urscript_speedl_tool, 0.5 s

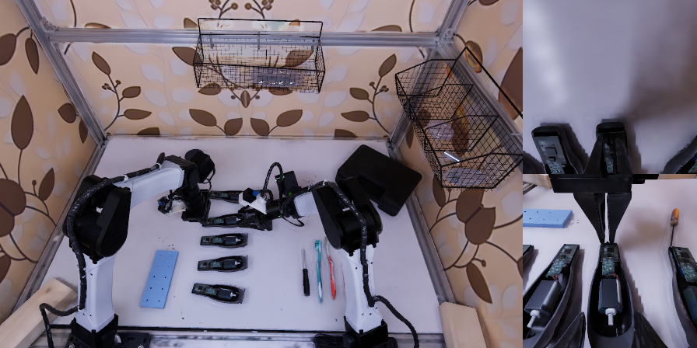R -59 831 509, -91 42 -1, 0 2 100, 41. L -179 829 502, 12 99 0, 6 -1 100, 5. Camera 862, 0 77 64, 100 0 0

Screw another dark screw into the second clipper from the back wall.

speedl(in_tool([0.000, 0.000, 0.000, 0.00, 0.00, 0.00]), a=5) # right
rq_move(157) # right
speedl(in_tool([-0.002, 0.000, 0.004, 0.00, 0.00, 1.03]), a=5) # left
rq_move(255) # left
